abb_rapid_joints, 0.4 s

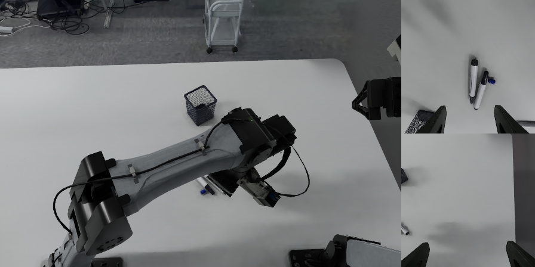R joints -12 76 99 -85 -7 -12, 272 -348 305, 48 2 -88, 2 -100 -1, 92. L joints -64 124 116 -81 -6 68, 201 -60 112, 10 5 -99, -74 67 -4, 57. Camera -2 16 698, 49 -2 -87, -4 -100 0
T_ROB_R: MoveAbsJ [-12.3,76.4,98.6,-84.6,-7.2,-11.9], vmax, fine, tool0;
T_ROB_R: g_MoveTo 92.2;
T_ROB_L: MoveAbsJ [-63.9,124.2,115.5,-81.2,-6.4,67.8], vmax, fine, tool0;
T_ROB_L: g_MoveTo 56.9;

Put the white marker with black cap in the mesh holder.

T_ROB_L: MoveAbsJ [-65.9,128.9,111.8,-78.2,-10.0,68.0], vmax, fine, tool0;
T_ROB_L: g_MoveTo 56.2;
